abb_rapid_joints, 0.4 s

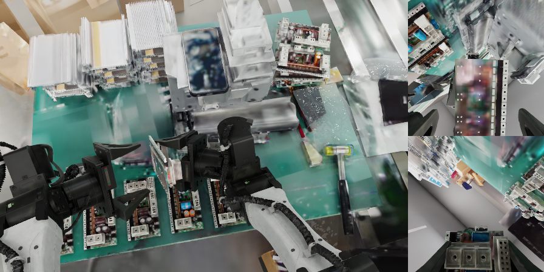R joints 10 79 34 15 -51 111, 312 31 159, 40 86 -32, -74 10 -66, 62. L joints 16 74 52 -49 63 -64, 277 76 201, 38 -82 -43, 75 0 66, 92. Camera 62 -15 802, 40 -7 -91, -16 -99 0
T_ROB_R: MoveAbsJ [10.1,79.0,33.6,15.0,-51.2,111.0], vmax, fine, tool0;
T_ROB_R: g_MoveTo 62.3;
T_ROB_L: MoveAbsJ [15.8,73.7,52.1,-49.0,63.0,-64.4], vmax, fine, tool0;
T_ROB_L: g_MoveTo 92.4;

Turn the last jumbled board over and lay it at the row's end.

T_ROB_R: MoveAbsJ [8.2,75.5,32.9,7.2,-45.8,94.3], vmax, fine, tool0;
T_ROB_R: g_MoveTo 46.8;
T_ROB_L: MoveAbsJ [19.6,74.3,58.5,-59.0,55.8,-47.5], vmax, fine, tool0;
T_ROB_L: g_MoveTo 93.7;
